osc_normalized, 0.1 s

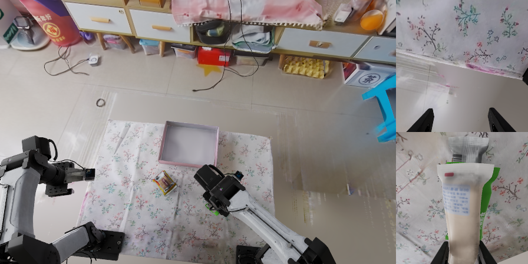R 173 -124 94, 1 -1 -100, -59 -81 0, 33. L 180 410 124, -1 0 -100, -97 -24 0, 62. Camera 70 -48 920, 41 3 -91, 10 -99 2

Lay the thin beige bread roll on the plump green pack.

[0.004, -0.008, -0.012, 0.003, -0.001, -0.006, 0.35, 0.000, 0.000, 0.000, 0.000, 0.000, 0.000, -0.33]
